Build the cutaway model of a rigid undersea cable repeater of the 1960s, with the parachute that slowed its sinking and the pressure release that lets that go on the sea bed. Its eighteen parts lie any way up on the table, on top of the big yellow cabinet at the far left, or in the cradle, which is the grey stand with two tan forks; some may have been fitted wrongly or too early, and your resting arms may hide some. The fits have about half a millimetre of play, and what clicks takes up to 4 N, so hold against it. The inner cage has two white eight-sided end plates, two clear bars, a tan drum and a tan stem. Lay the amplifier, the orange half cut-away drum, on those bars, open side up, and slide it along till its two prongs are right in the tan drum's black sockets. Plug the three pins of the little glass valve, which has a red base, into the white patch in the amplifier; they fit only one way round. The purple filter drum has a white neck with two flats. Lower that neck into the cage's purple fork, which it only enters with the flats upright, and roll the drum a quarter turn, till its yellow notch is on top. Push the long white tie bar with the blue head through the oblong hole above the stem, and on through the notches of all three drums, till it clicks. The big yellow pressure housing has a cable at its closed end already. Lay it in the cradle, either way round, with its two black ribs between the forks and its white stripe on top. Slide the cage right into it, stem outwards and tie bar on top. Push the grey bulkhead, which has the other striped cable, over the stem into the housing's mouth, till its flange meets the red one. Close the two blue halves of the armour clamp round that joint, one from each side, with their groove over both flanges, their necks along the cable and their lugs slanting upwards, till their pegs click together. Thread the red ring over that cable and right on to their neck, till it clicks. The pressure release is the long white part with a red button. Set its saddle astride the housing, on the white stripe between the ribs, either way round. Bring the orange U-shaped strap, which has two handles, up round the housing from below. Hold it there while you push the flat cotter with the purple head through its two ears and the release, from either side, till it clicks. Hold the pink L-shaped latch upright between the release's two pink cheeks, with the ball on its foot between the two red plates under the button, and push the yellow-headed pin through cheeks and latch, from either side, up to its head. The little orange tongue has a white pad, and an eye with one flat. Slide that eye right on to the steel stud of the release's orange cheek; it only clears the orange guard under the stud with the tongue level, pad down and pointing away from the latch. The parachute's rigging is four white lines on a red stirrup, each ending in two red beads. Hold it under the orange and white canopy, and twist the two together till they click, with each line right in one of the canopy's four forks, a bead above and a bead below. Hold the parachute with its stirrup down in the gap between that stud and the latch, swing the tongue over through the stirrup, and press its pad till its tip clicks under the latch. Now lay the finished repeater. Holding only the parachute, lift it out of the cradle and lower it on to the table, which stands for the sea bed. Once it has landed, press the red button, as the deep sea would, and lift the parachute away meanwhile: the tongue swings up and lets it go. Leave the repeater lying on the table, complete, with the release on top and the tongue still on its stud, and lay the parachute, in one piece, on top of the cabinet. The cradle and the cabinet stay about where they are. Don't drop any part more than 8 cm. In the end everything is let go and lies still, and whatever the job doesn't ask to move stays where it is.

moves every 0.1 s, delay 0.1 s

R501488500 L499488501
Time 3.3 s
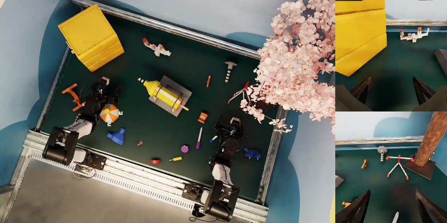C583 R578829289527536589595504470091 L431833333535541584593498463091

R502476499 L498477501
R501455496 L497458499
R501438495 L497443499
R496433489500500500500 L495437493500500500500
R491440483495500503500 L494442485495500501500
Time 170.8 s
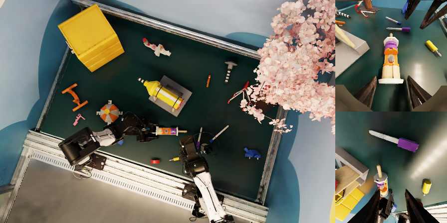C583 R519833257481590538498539408051 L488845274586551499498501400067

L502499500
hold
hold
hold
L500500500500500500460
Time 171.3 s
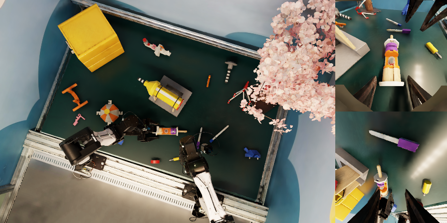C583 R519833257481590538498539408051 L489845274586550499498501400067

L500500500500500500460
L500500500500500500460
L500500500500500500460
L500500500500500500460
L500500500500500500460
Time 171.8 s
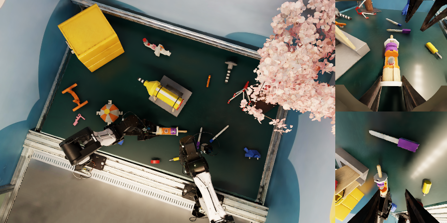C583 R519833257481590538498539408051 L489845274586550499498501400044

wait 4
L505500495
L510500490
L514500485
L515500485
L509500491
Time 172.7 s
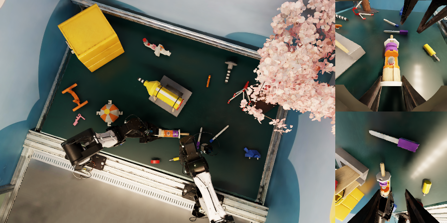C583 R519833257481590538498539408051 L492845270586551498497501400044

L508500494
L507500495
L509500493
L506500495
L505500496
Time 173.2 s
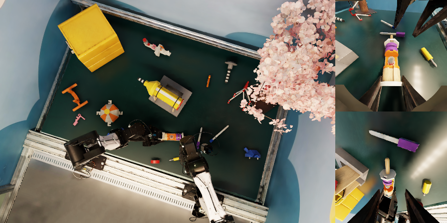C583 R519833257481590538498539408051 L496845266586551498497501400044

L505500496
L506500495
L507500494
L506500495
L504500497
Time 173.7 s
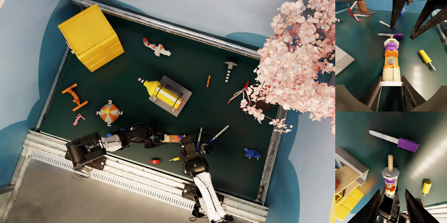C583 R519833257481590538498539408051 L498845264586551499498501400044

hold
hold
hold
R499504502
R499508504
R498512506501500500500
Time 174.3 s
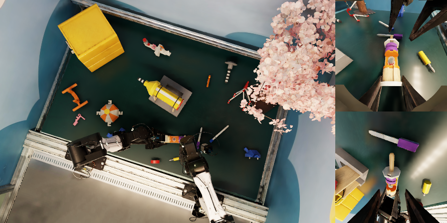C583 R519834257481591538498538408051 L499845263586551499498501400044

R497513508
R496511510503500501500
R495509512504500501500
R496505510504500501500
R496504510503500501500
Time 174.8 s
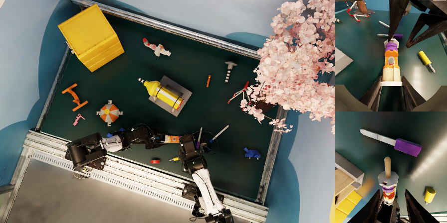C583 R518839258482591537498537407051 L499845264586551499498501400044

R496504509503500501500
R496506509
R496507508
R496507508
R496506508
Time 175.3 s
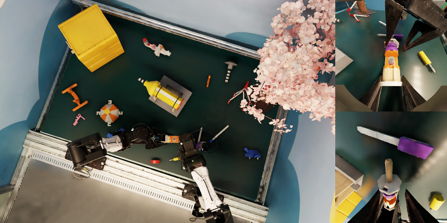C583 R518842260481591538497538408051 L499845264586551499498501400044

R497504507
R497501506
R497500504
R498499503
R498500502
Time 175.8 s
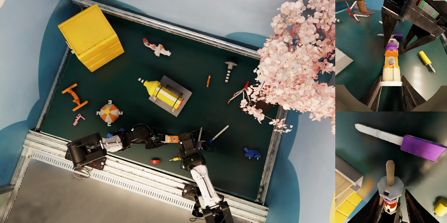C583 R517844261481590539497539408051 L499845264586551499498501400044

R498500502
R498500502
hold
hold
hold
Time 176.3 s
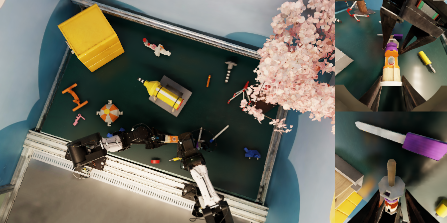C583 R517844262481590540497540408051 L499845264586551499498501400044

R500500500500500500460
R500500500500500500460
R501500500500500499466
R501500499500500499466
R501500499500500500466
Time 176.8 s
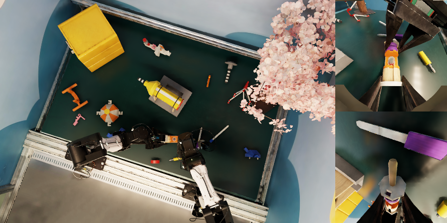C583 R517844262481590540497540409035 L499845264586551499498501400044

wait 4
R501500500494500500490
R502500500488501500490
R501500500481500500490
R501500499478500501490
R501500498477500501490
R501500498477499501490
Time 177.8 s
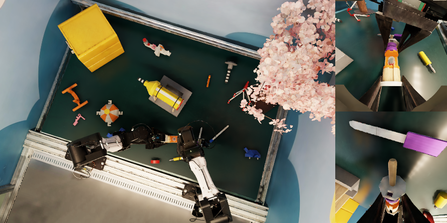C583 R517844262481595524496524403035 L499845264586551499499501400044

R501500497476499501490
R501500497476499501490
R501500497475499501490
R501500497475499502490
R501499497474499502490
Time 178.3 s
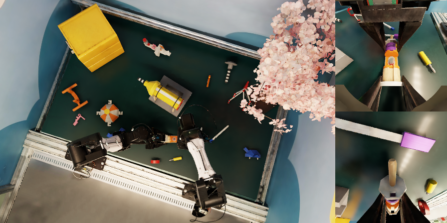C583 R517843262481598494496493400035 L499845264586551499499501400044

R501499497474499502490
R501499497474499502490
R500499497474500502490
R500499497482500502490
R500499497489500502490
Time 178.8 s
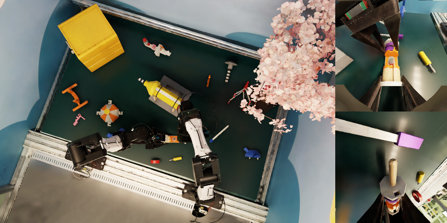C583 R517843262480591464496462408035 L499845264586551499499501400044

R501499497495499500490
R501499497496499500490
R501499497496499500490
R501499497496499500490
R501500498496499500490
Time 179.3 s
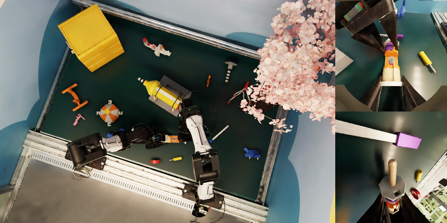C583 R517843262479589460496458409035 L499845264586551499499501400044

hold
R500502499 L498502500
R500502499 L498502500
hold
hold
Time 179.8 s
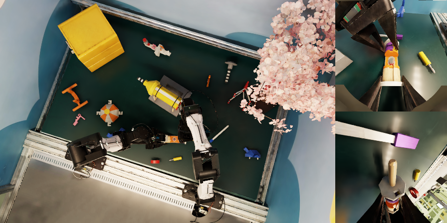C583 R517843262478588457497456411035 L499844264586550499498501400044

hold
R501501499501499499520
R500501499501500499520
R500501499501500499518
hold
R498500499
R497500499
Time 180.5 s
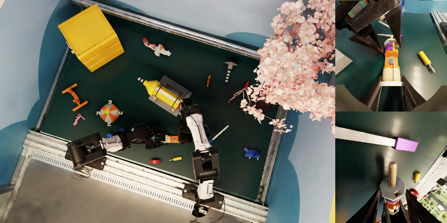C583 R518843262480588457496456410053 L499845263586551499498501400044

R497499499
R498498500
R498497500
R499497500
R499497500
R499497500
R499497500
R499497500
R499497500
R499497500
R499497500
R500498500
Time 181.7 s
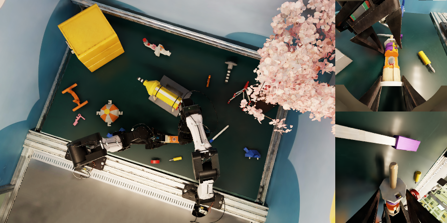C583 R517843262479588458496456410053 L499845263586551499498501400044

hold
hold
hold
R500499499506500500500
R499499498513499500500
R500499499519500499500
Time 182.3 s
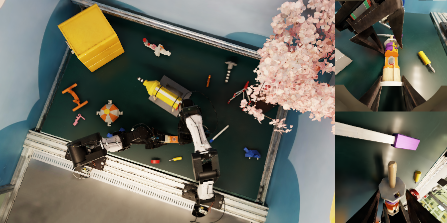C583 R517843261479589459497458409053 L499845263586551499498501400044

R502499506524501499500
R503502508524502499500
R504504509524502499500
R504505510525501498500
R504504511525501498500
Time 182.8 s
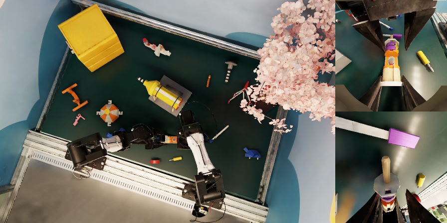C583 R516842259479596483498483402053 L499845263586550498497501400044

R503503512526502498500
R503502513527502499500
R503502514527502499500
R503501515527502499500
R503500515520502499500 L501500502
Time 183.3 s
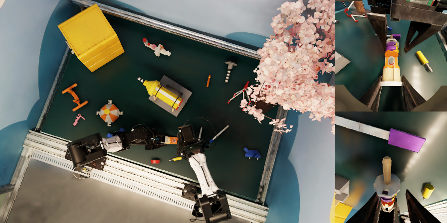C583 R516843258479596517499517401053 L499845262586550497496501400044

R503500515513503499500 L500500502
R503499515507503499500 L500500502
R504500514505502498500
R504500513505502498500
R504500512504502498500
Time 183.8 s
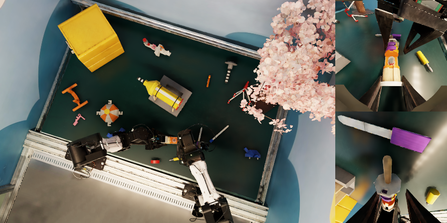C583 R516843259479594527498527404053 L499845262586550498497501400044

R504501510503502499500
R503502507
R502502504
R502502502
hold
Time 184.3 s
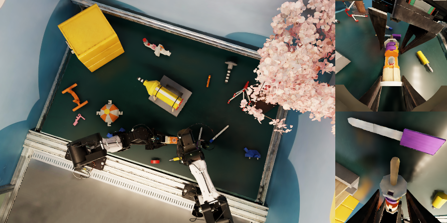C583 R516843261481593530498530405053 L499845262586550498497501400044

hold
hold
R500500500500500500460
R500499500500500500460
R499499500500500500465
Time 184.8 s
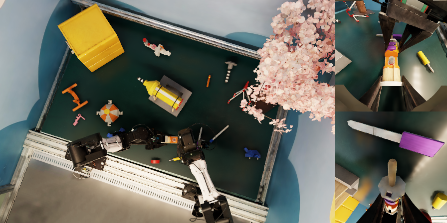C583 R517844261481594530497530405035 L499845263586550499498501400044

R500499500500500500465
R500499500500499500465
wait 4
R501499501495500500490
R502499501489500500490
R501499501483500500490
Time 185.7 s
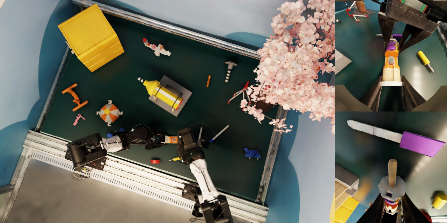C583 R517844261481594527497527404035 L499845263586551499498501400044

R501499499481500500490
R501499497480500500490 L501500497
R501498495480499501490 L501500496
R501498495479499501490 L501500496
R501498494478499501490 L500500497
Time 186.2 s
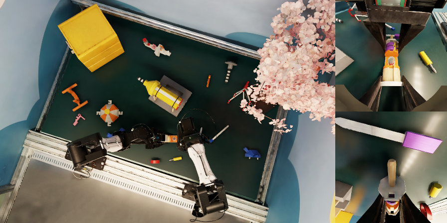C583 R517844263481598504496503400035 L499845264586551500499502400044

R501498494477500501490 L500500498
R501497494477500501490 L500500498
R501497493476500501490 L500500497
R501497493476500501490 L500500497
R501497493483500501490 L500500497
